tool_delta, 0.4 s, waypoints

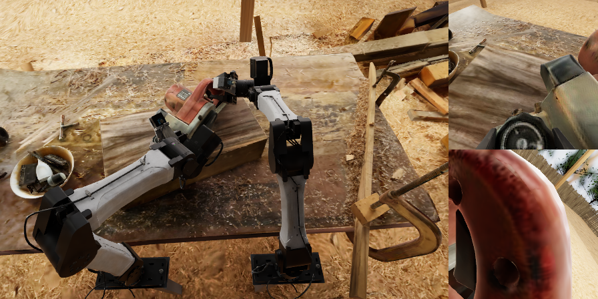R -54 615 650, -96 18 20, 6 -59 80, 50. L -194 602 422, -59 40 71, 78 5 62, 51. Camera 826, -1 84 54, 100 1 0

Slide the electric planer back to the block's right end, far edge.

R476524476493493501460 L497533504491492490494
